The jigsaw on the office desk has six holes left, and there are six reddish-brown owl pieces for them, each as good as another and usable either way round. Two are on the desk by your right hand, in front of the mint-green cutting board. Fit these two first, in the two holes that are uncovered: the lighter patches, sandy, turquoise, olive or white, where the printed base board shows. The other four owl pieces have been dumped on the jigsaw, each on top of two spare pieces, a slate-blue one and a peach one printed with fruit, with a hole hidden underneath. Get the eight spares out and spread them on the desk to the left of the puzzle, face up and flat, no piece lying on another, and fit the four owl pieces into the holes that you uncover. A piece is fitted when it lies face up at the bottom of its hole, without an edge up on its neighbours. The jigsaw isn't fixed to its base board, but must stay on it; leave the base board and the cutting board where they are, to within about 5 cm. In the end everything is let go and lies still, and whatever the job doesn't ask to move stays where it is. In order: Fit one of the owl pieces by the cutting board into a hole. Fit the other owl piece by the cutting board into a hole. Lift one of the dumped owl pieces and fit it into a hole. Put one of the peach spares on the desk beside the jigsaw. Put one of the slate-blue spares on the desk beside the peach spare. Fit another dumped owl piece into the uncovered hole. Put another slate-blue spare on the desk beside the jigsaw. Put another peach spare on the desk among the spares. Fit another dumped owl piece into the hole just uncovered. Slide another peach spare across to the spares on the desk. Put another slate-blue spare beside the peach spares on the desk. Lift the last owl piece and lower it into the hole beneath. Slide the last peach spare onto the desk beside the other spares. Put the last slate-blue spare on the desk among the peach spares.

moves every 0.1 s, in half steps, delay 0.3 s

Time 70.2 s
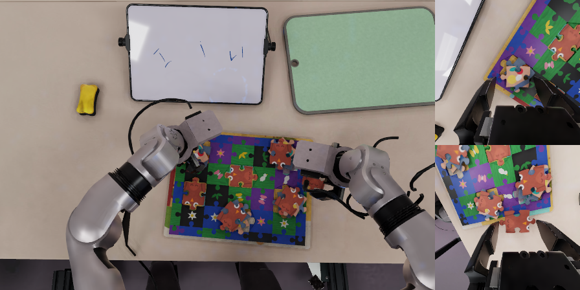C576 R546707288468594507526502596067e572646245 L489711300526596512548498412068e454658261

L499508496
L499508496
L499506496
L498504498
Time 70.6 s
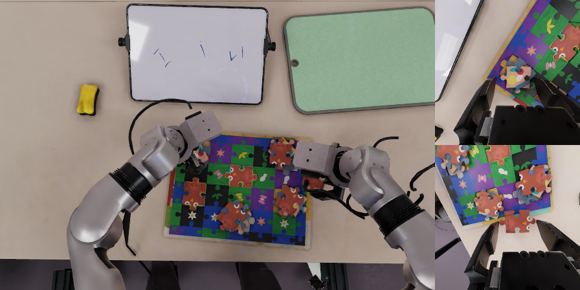C576 R546707288468594507526502596067e572646245 L489712300526596513548499412068e454658261

hold
hold
L500502500
L500502500
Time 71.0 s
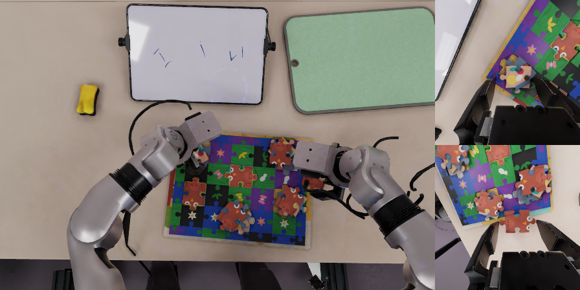C576 R546707288468594507526502596067e572646245 L489713300526596512548498413068e454659261

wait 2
L500502500502500502494
L500502500502500502494
L500500500500500500487
L500500500500500500487
L500500500500500500487
L498500500500500500487
L500500500500500500494
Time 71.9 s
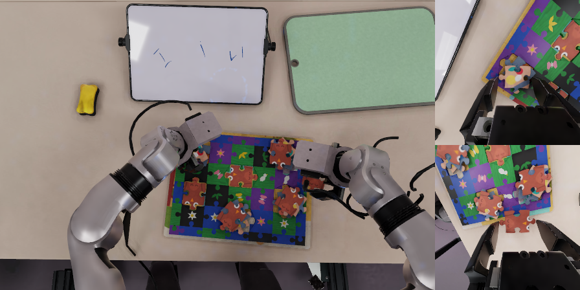C576 R546707288468594507526502596067e572646245 L489713299525596512549498413058e454659261

L500500500500500500494
L500500500500500500494
L500500500500500500504
hold
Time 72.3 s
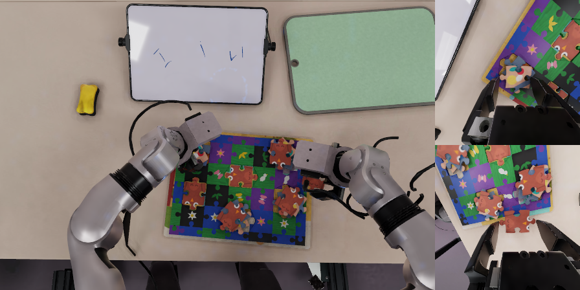C576 R546707288468594507526502596067e572646245 L489713300525596512549498413056e454659261

hold
L500488500
L500474500
L471470503
L446470506500498498500
L448480509
L448492509500498500500
L443500510
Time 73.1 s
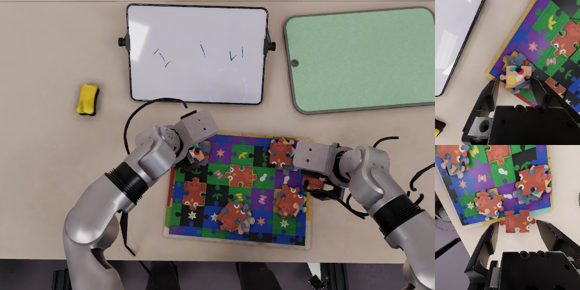C576 R546707288468594507526502596067e572646245 L485710300524596512550498413056e452657261

L441502511
L448508509500496500500
L456510508
L456510508
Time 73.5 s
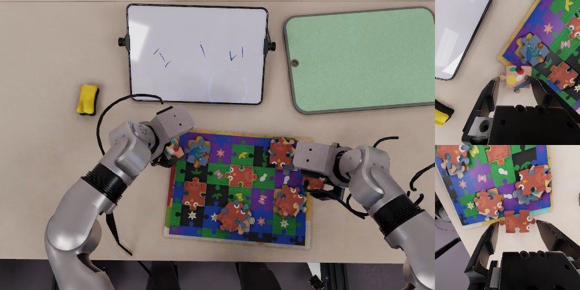C576 R546707288468594507526502596067e572646245 L475709301524596513551498414056e447655258

L464508508
L469506504500498500500
L477504504
L483508503
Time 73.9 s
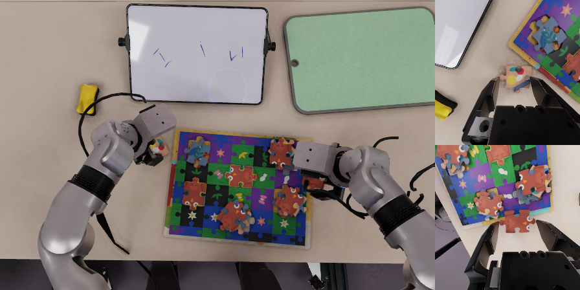C576 R546707288468594507526502596067e572646245 L468711302524596513552498415056e445656257

L491512502
L496516499
L498514500
L498512502
